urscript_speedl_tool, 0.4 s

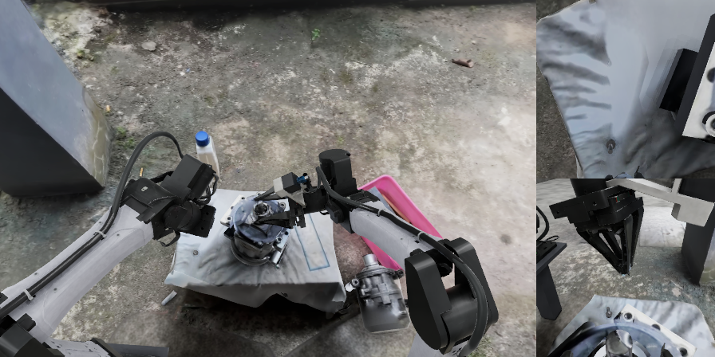R 2 681 298, -98 17 -13, -13 0 99, 49. L -141 704 281, 10 95 28, 96 -2 -27, 10. Camera 1085, 2 87 49, 100 -2 0

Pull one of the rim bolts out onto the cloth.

speedl(in_tool([0.000, 0.000, 0.000, 0.00, 0.00, 0.00]), a=5) # right
rq_move(241) # right
speedl(in_tool([0.001, -0.106, 0.164, 0.07, -0.68, 0.10]), a=5) # left
rq_move(255) # left
